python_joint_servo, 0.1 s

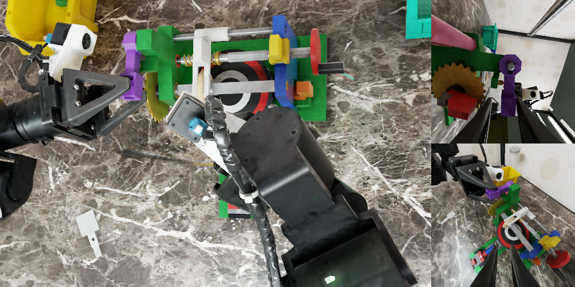R joints 30 89 62 -11 -21 -16, 351 -30 177, 46 68 -58, 83 -56 0, 22. L joints -7 110 50 52 69 -90, 398 102 164, 25 -97 -5, 12 -2 99, 40. Camera 299 -189 692, 7 32 -95, 3 -95 -32
right.servo_j([0.526, 1.549, 1.083, -0.197, -0.362, -0.272])
right.gripper.move(0.022)
left.servo_j([-0.128, 1.923, 0.879, 0.900, 1.208, -1.567])
left.gripper.move(0.040)

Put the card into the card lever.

left.servo_j([-0.128, 1.917, 0.877, 0.910, 1.210, -1.566])
left.gripper.move(0.041)
